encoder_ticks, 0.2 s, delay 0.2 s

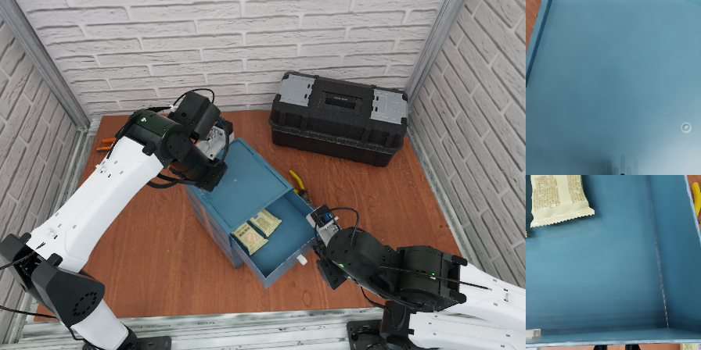R joints 65 43 46 -53 22 23, 153 -137 190, 59 37 -71, 54 -84 2, 11. L joints -35 100 108 -78 0 0, 311 86 240, 28 -21 -94, -58 -82 1, 0. Camera -91 -3 824, 57 -4 -82, -7 -100 0
2790,2533,2571,1448,2301,2307,11,1645,3183,3275,1159,2053,2047,0

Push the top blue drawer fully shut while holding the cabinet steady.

2672,2716,2620,1649,2206,2189,10,1645,3204,3271,1148,2050,2047,0
